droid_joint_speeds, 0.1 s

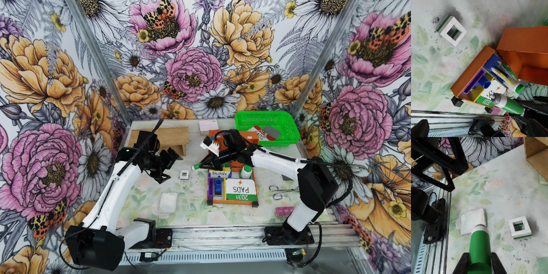R joints 39 97 68 -12 -48 -6, 257 69 202, -8 90 -44, 90 -12 -41, 21. L joints -9 65 64 -65 27 -59, 234 190 221, 29 -51 -81, 60 -57 57, 94. Camera -155 65 881, 65 -2 -76, -2 -100 0

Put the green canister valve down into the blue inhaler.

[0.04, 0.06, 0.42, -0.91, 0.42, -0.58, 1.00, 0.02, 0.52, 0.27, -0.39, -0.19, 0.69, 0.00]
